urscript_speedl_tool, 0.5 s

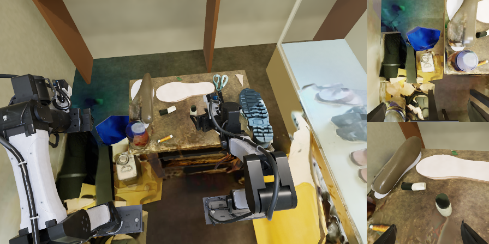R 50 780 459, -59 45 68, 81 27 52, 73. L -346 588 320, -4 89 45, 100 -1 9, 92. Camera 896, -2 88 48, 100 2 0

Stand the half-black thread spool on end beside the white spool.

speedl(in_tool([0.030, -0.080, 0.079, -0.49, -0.53, 1.00]), a=5) # right
rq_move(109) # right
speedl(in_tool([0.000, 0.000, 0.000, 0.00, 0.00, 0.00]), a=5) # left
rq_move(0) # left
